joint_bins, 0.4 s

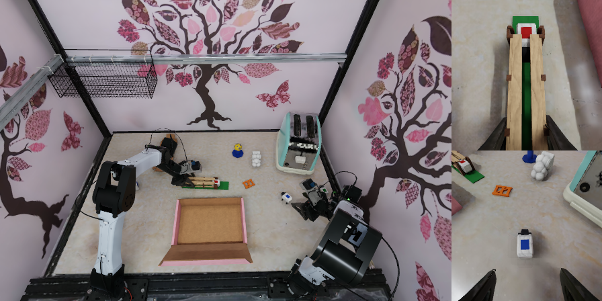R joints -39 82 38 -30 -51 -70, 279 -365 80, 64 49 -60, 61 -79 1, 69. L joints -15 131 97 -48 40 76, 415 75 28, -5 -64 -76, -100 7 0, 39. Camera -143 -54 879, 65 -2 -76, -3 -100 0

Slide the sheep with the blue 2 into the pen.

140 144 114 171 131 145 118 128 128 128 128 128 128 55
